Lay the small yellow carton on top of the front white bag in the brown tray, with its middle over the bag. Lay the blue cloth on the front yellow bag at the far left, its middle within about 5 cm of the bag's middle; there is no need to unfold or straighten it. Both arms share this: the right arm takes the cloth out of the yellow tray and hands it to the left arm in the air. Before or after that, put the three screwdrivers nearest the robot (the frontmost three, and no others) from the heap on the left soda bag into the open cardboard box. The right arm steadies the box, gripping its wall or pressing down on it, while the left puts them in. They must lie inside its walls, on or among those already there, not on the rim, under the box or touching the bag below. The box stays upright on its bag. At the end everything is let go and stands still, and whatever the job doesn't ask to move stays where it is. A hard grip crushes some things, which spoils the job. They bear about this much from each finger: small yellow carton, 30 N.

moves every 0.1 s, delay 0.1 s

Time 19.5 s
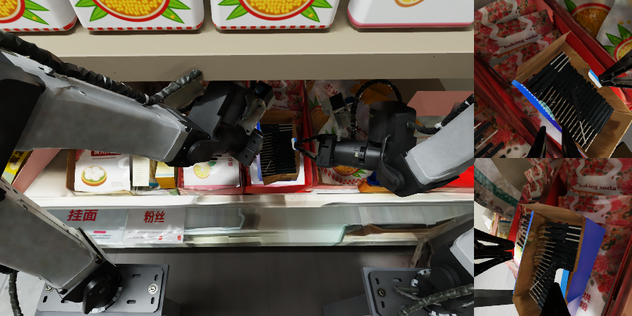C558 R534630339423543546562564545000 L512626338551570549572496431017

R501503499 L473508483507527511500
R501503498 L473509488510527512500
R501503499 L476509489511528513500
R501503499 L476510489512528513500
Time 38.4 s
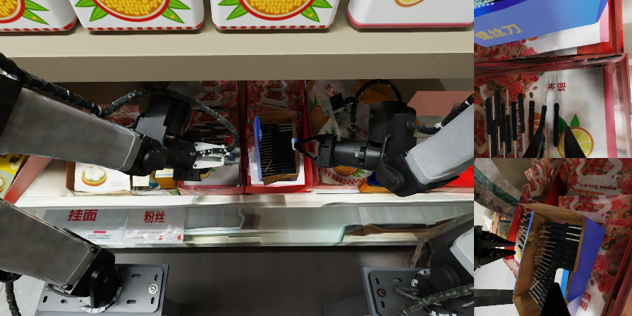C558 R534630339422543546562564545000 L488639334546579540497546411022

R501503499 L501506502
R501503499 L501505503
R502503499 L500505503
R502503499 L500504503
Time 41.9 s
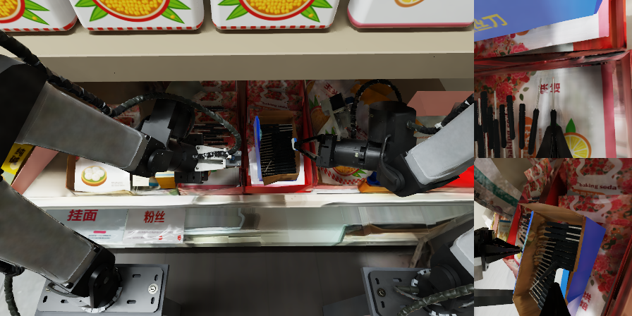C558 R534630339422543546562564545000 L488642334544581539496545411005

R502503499
R502503500
R501503499 L501500498
R501503499
R501503499
R501503499
R501503499 L502488493496497495500
R501503499 L504475488493492491500
R502503500 L509472488490488488500
R501503499 L513478490487485487500
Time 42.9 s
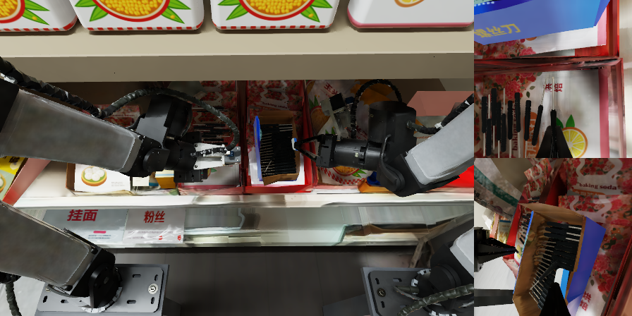C558 R534630339422543546562564545000 L488636333547579540503544410005

R501503499 L516490493483484486500
R501503499 L517492499483482486500
R502503499 L520488506485481484500
R501503499 L522486508486481484500
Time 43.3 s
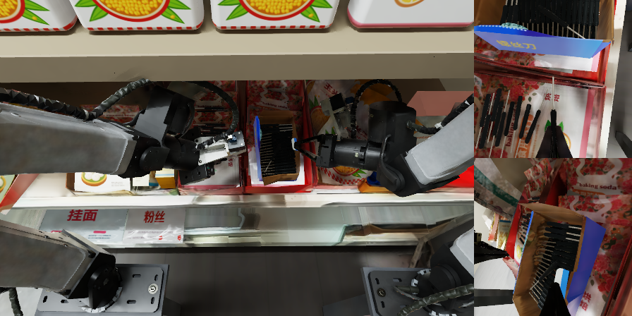C558 R534630339422543546562564545000 L492633330551578537521530407005

R501503499 L522487509486481483500
R501503499 L522487509486481483500
R501503499 L523487511486481483500
R501503499 L525485512487481483500
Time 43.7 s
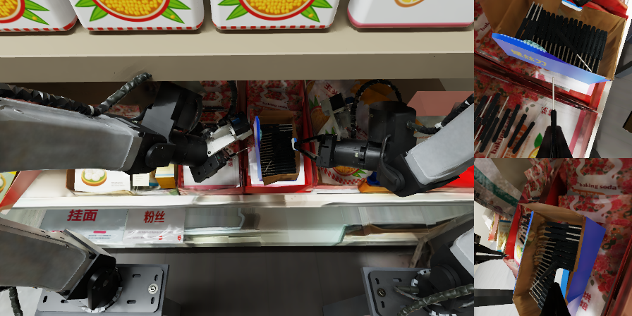C558 R534630339422543546562564545000 L497630330555575536542512410005

R501503499 L533485516490480484500
R502503500 L539486518493478486500
R502503499 L544489523497477490500
R501503499 L544490528501475493500
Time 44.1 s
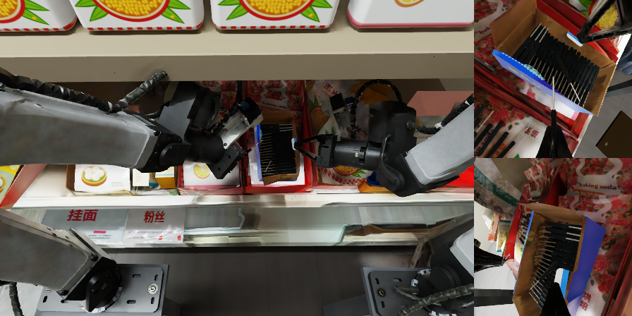C558 R534630339422543546562564545000 L507628330559572536556495417005

R501503499 L538490531504476495500
R501503499 L533493531505475497500
R501503499 L527496530505476499500
R501503499 L523498529505478500500
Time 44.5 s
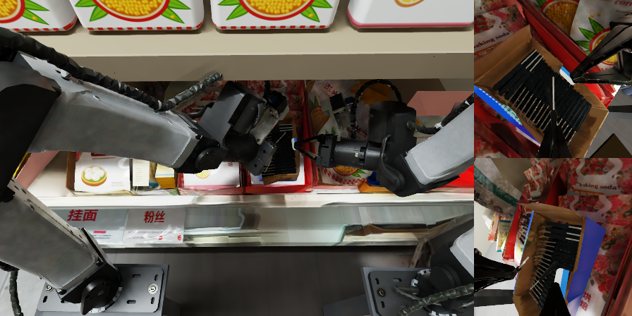C558 R534630339422543546562564545000 L520627334555571544569492428005

R501503499 L516499525504482500500
R502503500 L508503521503484502500
R501503500 L502506518503486504500
R501503499 L500510515502488505500
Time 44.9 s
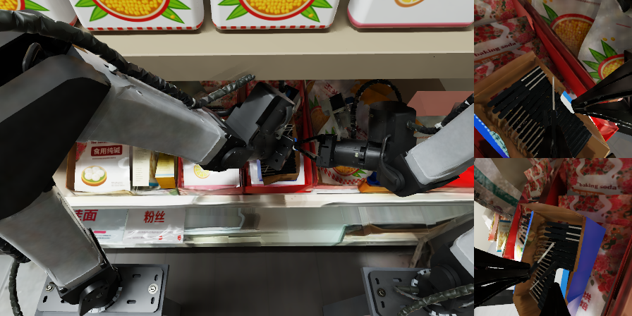C558 R534630339422543546562564545000 L526628338548571553579493439005

R501503499 L498511512501490506500
R501503499 L499511511501491506500
R502503500 L499509511501492506500
R501503499 L499510511502492506500
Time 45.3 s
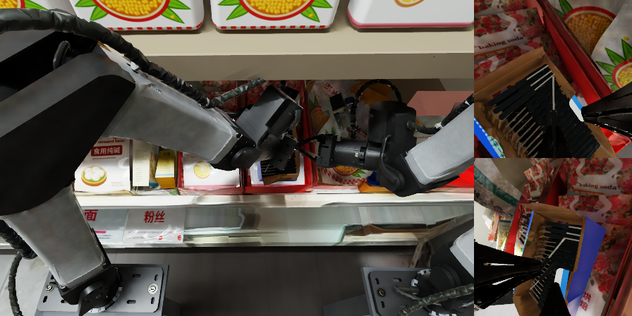C558 R534630339422543546562564545000 L526631339541573555583495445005

R501503499 L499508510502493505500
R501503499 L499506509502495505500
R502503500 L499503509503496504500
R502503500 L499501509503497503500
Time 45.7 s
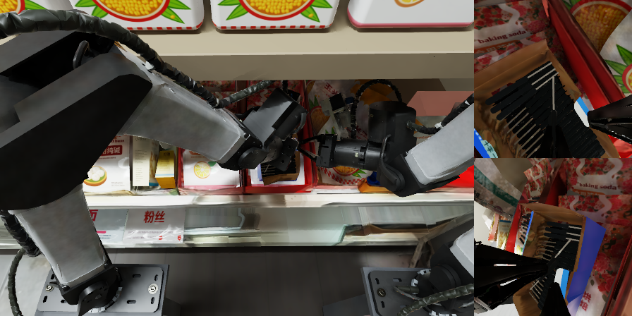C558 R534630339422543546562564545000 L526633340537575556585497448005

R501503499 L500501508503497502500
R501503499 L500502508503497502500
R501503499 L500501507502498502500
R501503499 L500500505
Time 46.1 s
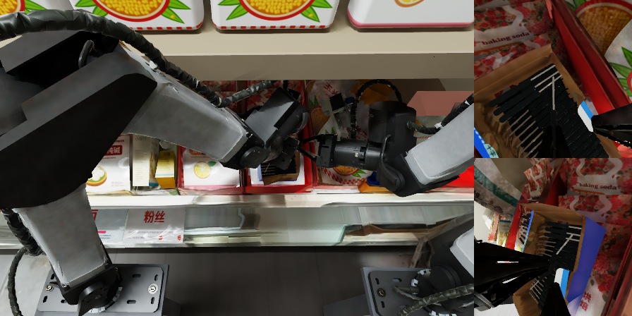C558 R534630339422543546562564545000 L526633341534575557586499449005

R501503499 L500499503
R501503499
R501503499
R501503499
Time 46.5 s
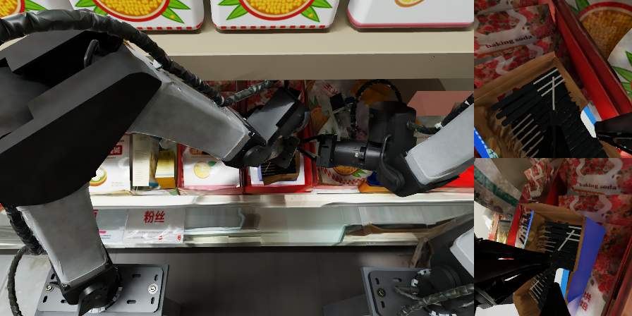C558 R534630339422543546562564545000 L526633342533574558587500450005

R501503499
R501503499 L500501499500500500514
R501503499 L500501499500500500512
R502503500 L500500499500500500507
R502503500 L500500500
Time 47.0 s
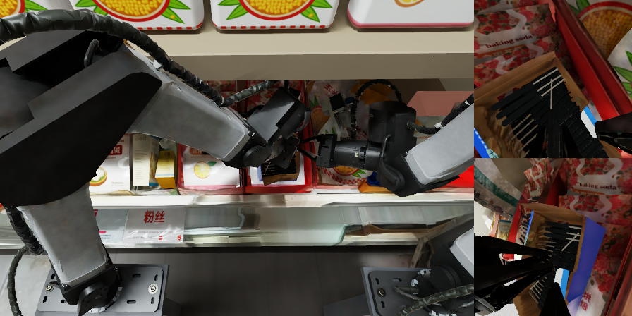C558 R534630339422543546562564545000 L526633342533574558587500450018

R501503500
R501503499
R501503499 L500489496502506496500
R501503499 L500478493503512491500
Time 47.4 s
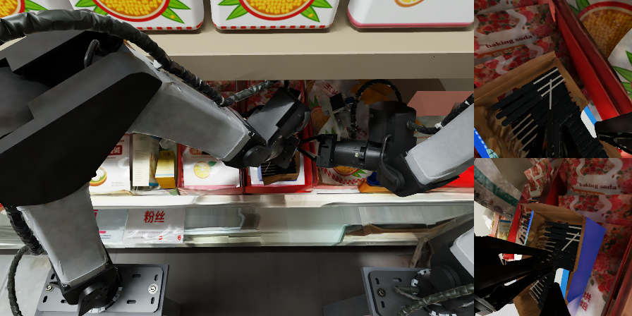C558 R534630339422543546562564545000 L526633342533574558587500450018

R501503499 L489475486503519490500
R501503499 L481469485502524490500
R502503500 L474473485501527492500
R501503499 L471482482500529495500
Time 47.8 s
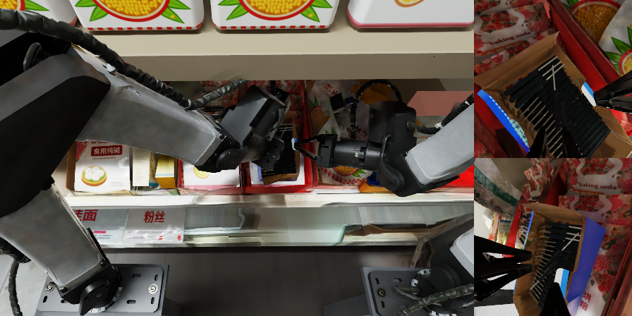C558 R534630339422543546562564545000 L519629339545572553579496439018

R501503499 L478492481499525498500
R501503499 L482500480502526503500
R502503500 L484503481505527507500
R502503500 L482506485508527510500
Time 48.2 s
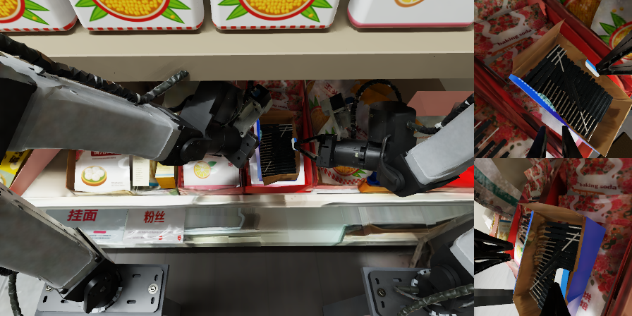C558 R534630339422543546562564545000 L510627337554572544566497425018

R501503499 L481506491511527512500
R501502499 L483506493512527512500
R501503499 L483507493512527513500
R501503499 L483509493512527513500
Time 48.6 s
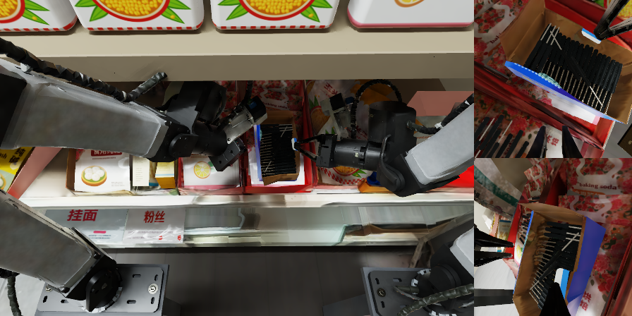C558 R534630339422543546562564545000 L504630337553575540547513413018

R501503499 L483510493512527513500
R501503499 L482512492511527513500
R501503499 L482514492511527514500
R501503499 L488511491507521510500
